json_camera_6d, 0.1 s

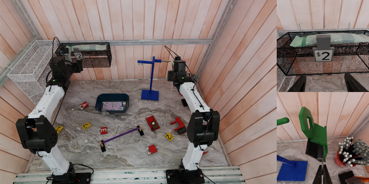R 238 -121 904, 12 -31 94, 99 3 -12, 2. L -382 -191 836, 0 -66 75, 100 -1 -1, 65. Camera 893, 0 -64 -77
{"right": {"position": [0.238, -0.121, 0.904], "rotation": [-0.006, -0.950, -0.312, 0.992, 0.033, -0.118], "gripper": 0.002}, "left": {"position": [-0.382, -0.191, 0.836], "rotation": [-0.019, -0.754, -0.656, 1.000, -0.013, -0.013], "gripper": 0.065}}

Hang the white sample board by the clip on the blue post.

{"right": {"position": [0.229, -0.127, 0.903], "rotation": [0.007, -0.945, -0.328, 0.990, 0.053, -0.132], "gripper": 0.000}, "left": {"position": [-0.386, -0.202, 0.850], "rotation": [-0.011, -0.754, -0.657, 1.000, -0.018, 0.005], "gripper": 0.066}}
